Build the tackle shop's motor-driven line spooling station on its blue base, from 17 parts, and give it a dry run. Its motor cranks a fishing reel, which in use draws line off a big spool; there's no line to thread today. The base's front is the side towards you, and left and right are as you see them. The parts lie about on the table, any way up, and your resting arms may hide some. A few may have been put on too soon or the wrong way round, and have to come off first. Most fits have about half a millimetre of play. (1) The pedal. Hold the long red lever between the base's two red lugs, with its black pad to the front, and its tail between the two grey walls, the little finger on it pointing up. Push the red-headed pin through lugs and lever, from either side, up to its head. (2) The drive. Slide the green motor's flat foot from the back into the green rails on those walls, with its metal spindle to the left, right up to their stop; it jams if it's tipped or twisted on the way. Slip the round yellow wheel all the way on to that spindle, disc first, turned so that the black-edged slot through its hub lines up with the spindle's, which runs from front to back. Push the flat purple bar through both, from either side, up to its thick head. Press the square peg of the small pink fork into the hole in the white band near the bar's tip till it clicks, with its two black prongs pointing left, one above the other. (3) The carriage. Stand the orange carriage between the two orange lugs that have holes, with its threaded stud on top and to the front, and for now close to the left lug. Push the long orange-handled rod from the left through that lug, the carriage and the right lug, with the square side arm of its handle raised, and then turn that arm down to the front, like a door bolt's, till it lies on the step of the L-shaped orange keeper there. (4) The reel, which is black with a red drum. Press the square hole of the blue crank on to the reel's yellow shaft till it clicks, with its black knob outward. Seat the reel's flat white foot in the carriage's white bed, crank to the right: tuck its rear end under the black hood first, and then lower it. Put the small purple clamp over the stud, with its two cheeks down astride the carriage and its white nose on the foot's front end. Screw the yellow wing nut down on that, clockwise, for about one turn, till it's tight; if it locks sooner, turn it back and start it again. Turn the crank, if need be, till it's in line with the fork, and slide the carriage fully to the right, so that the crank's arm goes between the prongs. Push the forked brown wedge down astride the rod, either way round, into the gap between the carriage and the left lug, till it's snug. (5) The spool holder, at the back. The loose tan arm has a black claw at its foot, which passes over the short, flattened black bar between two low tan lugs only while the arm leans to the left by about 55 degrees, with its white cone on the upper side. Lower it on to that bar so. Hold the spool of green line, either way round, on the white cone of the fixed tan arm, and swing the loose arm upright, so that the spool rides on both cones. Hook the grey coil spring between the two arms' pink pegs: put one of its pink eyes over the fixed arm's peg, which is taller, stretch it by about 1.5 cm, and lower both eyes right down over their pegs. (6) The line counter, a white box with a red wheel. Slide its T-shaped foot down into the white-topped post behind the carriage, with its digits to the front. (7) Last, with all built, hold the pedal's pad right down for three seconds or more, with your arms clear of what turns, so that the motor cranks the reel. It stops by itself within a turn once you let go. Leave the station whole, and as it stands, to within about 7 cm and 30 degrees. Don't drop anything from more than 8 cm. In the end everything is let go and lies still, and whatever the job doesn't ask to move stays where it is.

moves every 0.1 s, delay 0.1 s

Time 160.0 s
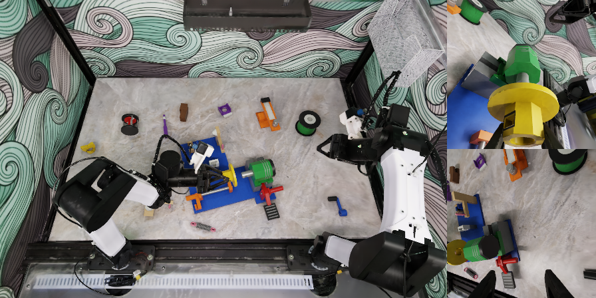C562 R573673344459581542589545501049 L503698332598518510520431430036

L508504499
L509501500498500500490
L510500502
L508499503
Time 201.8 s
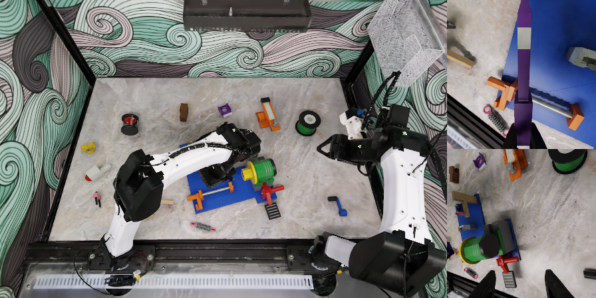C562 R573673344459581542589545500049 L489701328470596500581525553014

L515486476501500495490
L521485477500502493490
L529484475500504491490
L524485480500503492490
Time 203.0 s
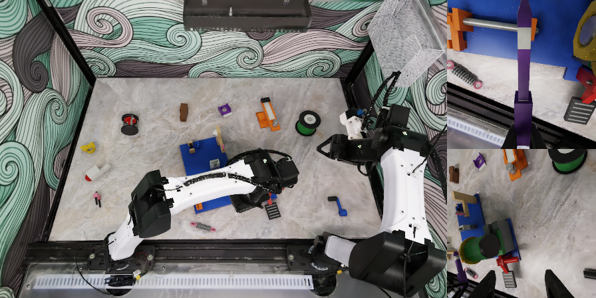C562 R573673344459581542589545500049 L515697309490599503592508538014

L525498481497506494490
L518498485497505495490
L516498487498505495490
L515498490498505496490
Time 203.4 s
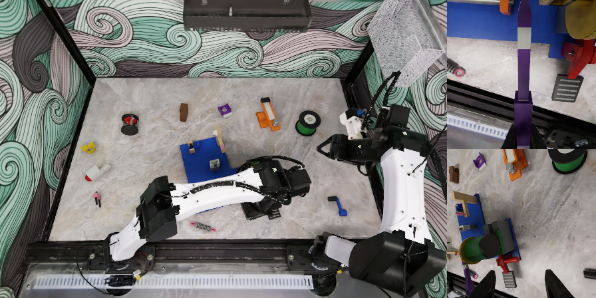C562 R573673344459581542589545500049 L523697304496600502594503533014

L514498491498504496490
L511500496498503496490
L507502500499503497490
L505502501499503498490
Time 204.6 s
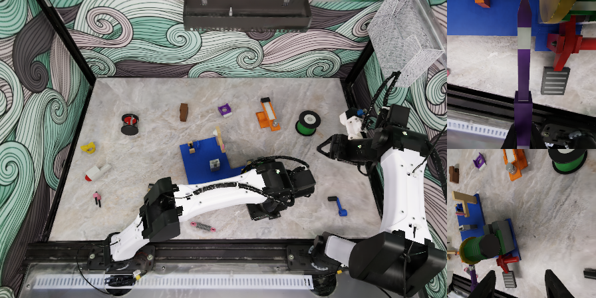C562 R573673344459581542589545500049 L527697304501600502596499528014

L497503501
L497503501
L497503501
L498502501
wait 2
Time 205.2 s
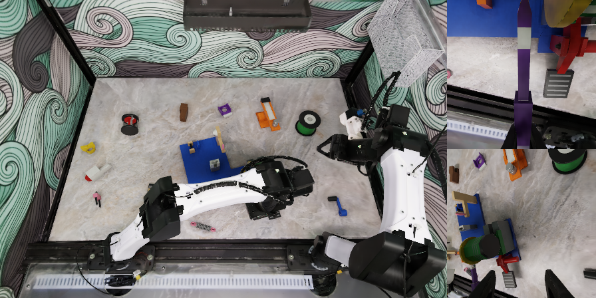C562 R573673344459581542589545500049 L527698305500600501596500528014

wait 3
L499499501
L499499502502501501490
L499499502
L499499502503501502490
L499499502503501502490
L499499503504501502490
L499499502503501502490
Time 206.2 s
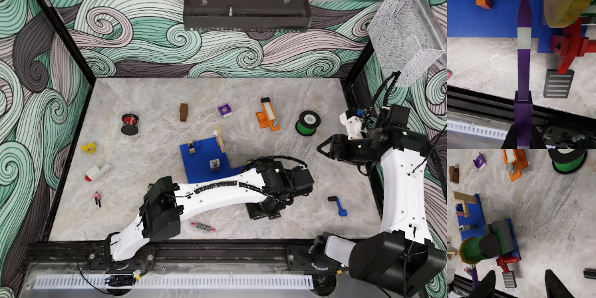C562 R573673344459581542589545500049 L527698305500600501596500528014

L499499502503501502490
hold
hold
hold
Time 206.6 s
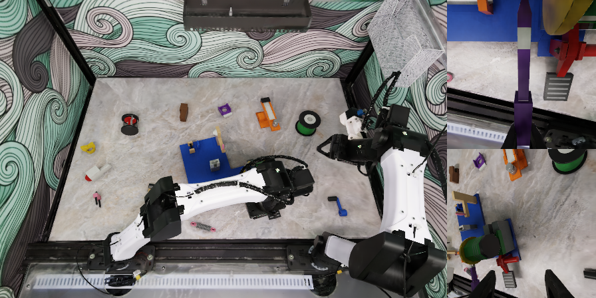C562 R573673344459581542589545500049 L526698306499600503596501528014

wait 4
L500500501
L500500502
L499500504
L499500504
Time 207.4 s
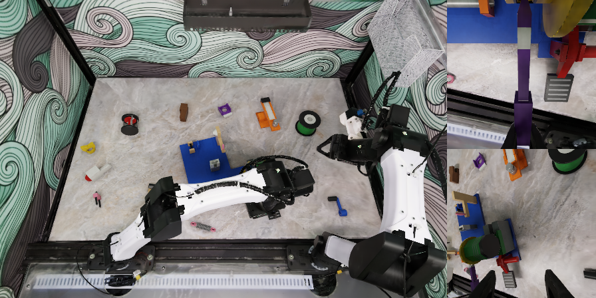C562 R573673344459581542589545500049 L526698306498600504596501527014

L499500504
L499500504
L499500505
L499500507
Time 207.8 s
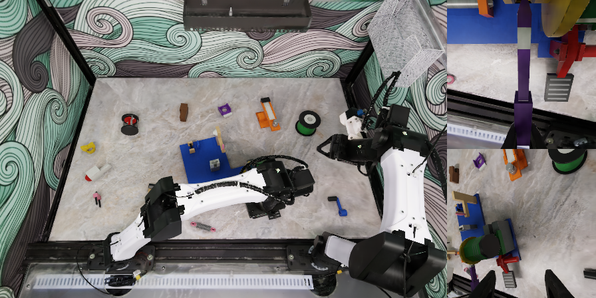C562 R573673344459581542589545500049 L526698306498600504597501526014

L498501508
L498501509
L497501510
L497501510
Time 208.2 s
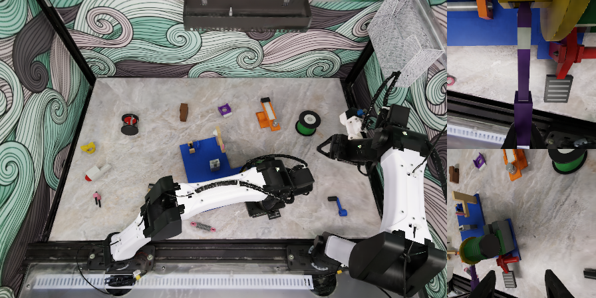C562 R573673344459581542589545500049 L526698307498600504597501526014

L497501510
L497501511
L498501510
L499501509
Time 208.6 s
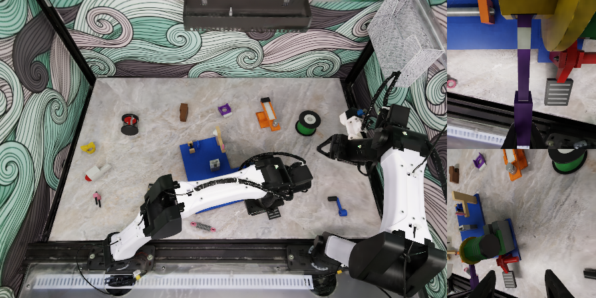C562 R573673344459581542589545500049 L525698309498600503597501526014

L499501507
L500501505
L500500505
L500500505
L500500504
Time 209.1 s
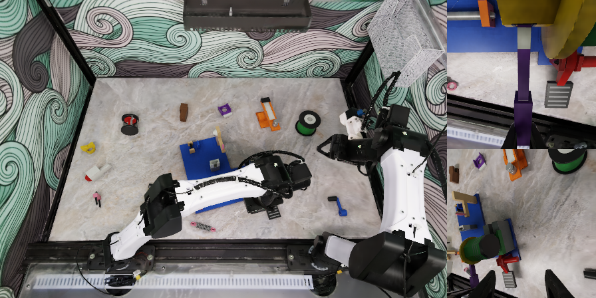C562 R573673344459581542589545500049 L525698309497600503597502526014

L501500503
hold
hold
hold
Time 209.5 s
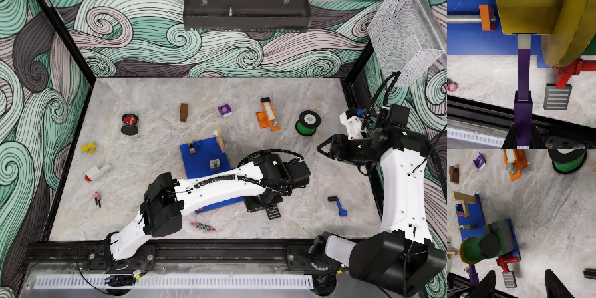C562 R573673344459581542589545500049 L525698311498600504596501527014

L501500500
L500500501
L500500503
L499500506
L498500509
L498500508
L498500508501500500490
L498500507
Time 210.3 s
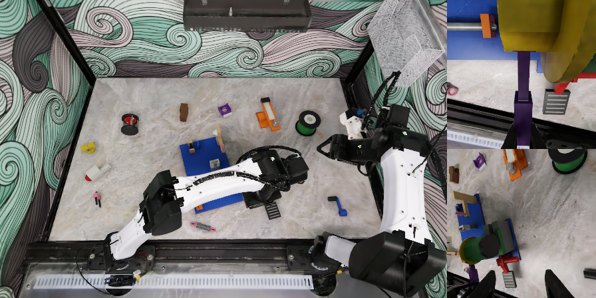C562 R573673344459581542589545500049 L524698313498600504596501528014

L498499507
L497500508
L497500509
L498500508
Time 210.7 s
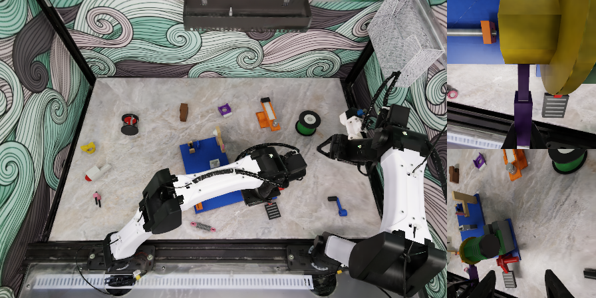C562 R573673344459581542589545500049 L523698315498600504596501528014

L497499508
L497500508
L498499507
L498499508
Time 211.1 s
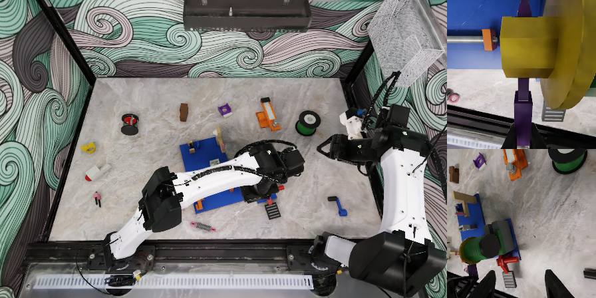C562 R573673344459581542589545500049 L523699317498600504596501528013

L498499509
L497499508
L497499508
L497499508
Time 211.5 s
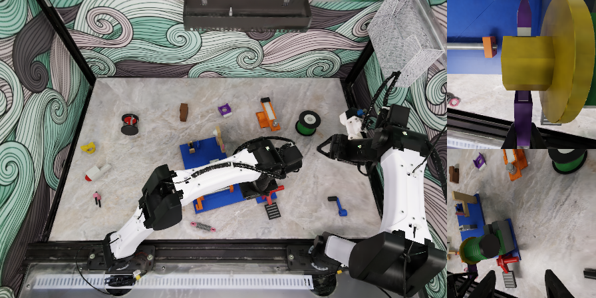C562 R573673344459581542589545500049 L522699320498600504596500528013

L497499507
L497499507
L497499507
L498499506
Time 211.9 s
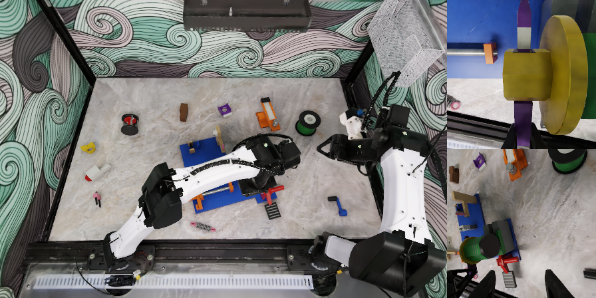C562 R573673344459581542589545500049 L522699322499600504596500528013

L499499504
L499499503
L499499503
L499499504
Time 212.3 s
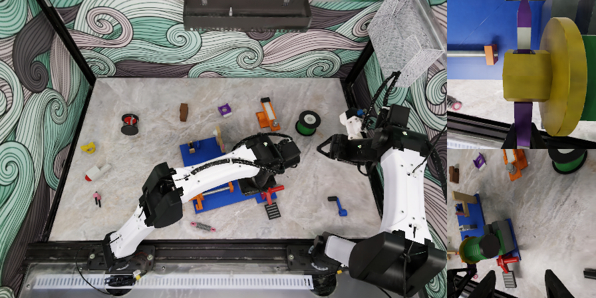C562 R573673344459581542589545500049 L521699322498600504596501527013

L499499504
L499499503
L500499503
L500499503
L500499503
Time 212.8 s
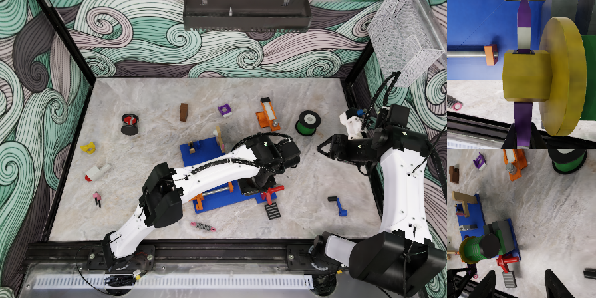C562 R573673344459581542589545500049 L521699322498600503596501527013

L500499503
L500499503
L500500503
L500500503
L500500503
L500500503
L500500502
L500499502
L500500502
L500500502
L500500502
L500500500
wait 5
L500500496
L502500492
L503500489
L503500487
L504500484
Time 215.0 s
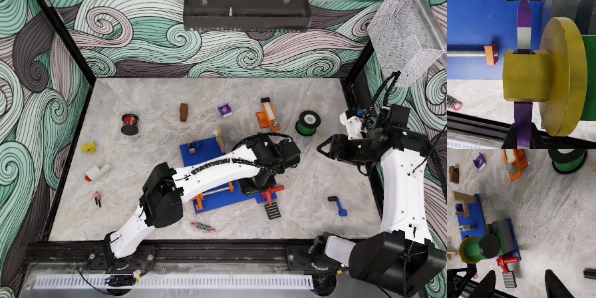C562 R573673344459581542589545500049 L521699322498600504596501527013

L504500482
L505499479
L506498477497501499490
L507497474496502498490
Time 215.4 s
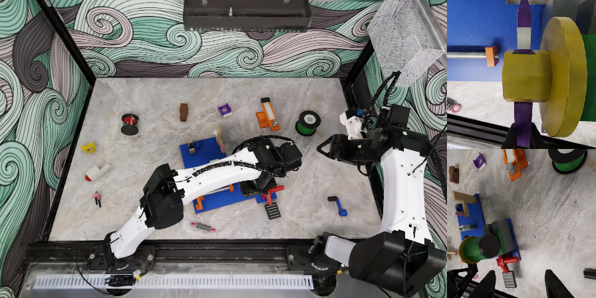C562 R573673344459581542589545500049 L522699322496600507596502528013

L508497472495502498490
L508497471495502498490
L508497469495502498490
L508497467494502498490
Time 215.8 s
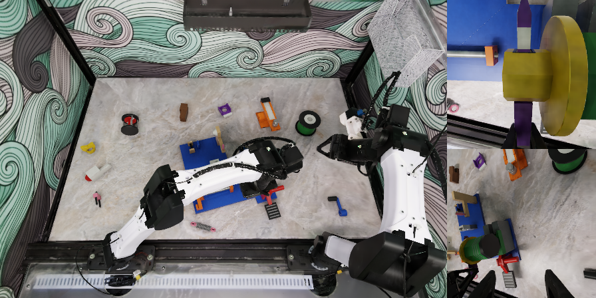C562 R573673344459581542589545500049 L522700321496600509596502530013

L508496466494503498490
L509496464493503497490
L509496463493503497490
L509496463492503497490
